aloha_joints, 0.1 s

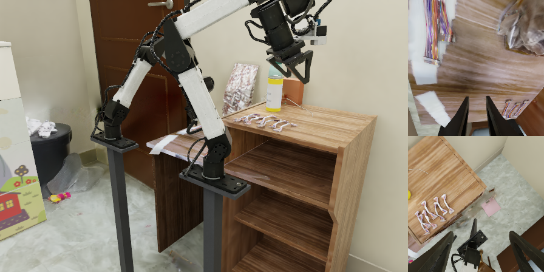R joints -57 66 93 -90 -8 -15, 135 -416 394, 37 -31 -88, -64 -77 0, 94. L joints -8 128 91 -49 8 -22, 424 165 71, 5 -14 -99, 23 -96 15, 28. Camera -644 -741 523, 73 59 -35, 63 -77 0
[-0.143, 2.226, 1.593, -0.862, 0.137, -0.385, 0.30, -1.002, 1.146, 1.626, -1.566, -0.143, -0.271, 1.00]

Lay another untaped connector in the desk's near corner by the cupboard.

[-0.069, 2.300, 1.720, -0.989, 0.052, -0.322, 0.29, -1.002, 1.146, 1.626, -1.566, -0.143, -0.271, 1.00]
